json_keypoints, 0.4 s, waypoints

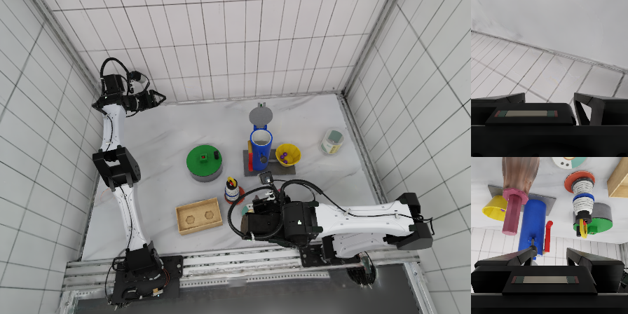R 146 -82 224, 76 11 -64, -19 98 -6, 46. L 630 295 163, 57 -62 -53, 33 77 -55, 66. Camera -121 13 933, 50 -2 -86, -7 -100 -2
{"right": {"points": [55.4, -94.2, 301.5, 152.4, -114.1, 226.0, 140.1, -48.9, 222.1]}, "left": {"points": [561.2, 370.4, 227.0, 643.9, 328.7, 139.4, 615.6, 262.3, 186.8]}}

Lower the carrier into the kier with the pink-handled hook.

{"right": {"points": [40.8, -153.7, 258.9, 157.8, -172.5, 221.0, 150.4, -107.1, 222.8]}, "left": {"points": [561.2, 370.5, 226.9, 644.0, 328.6, 139.4, 615.6, 262.3, 186.8]}}
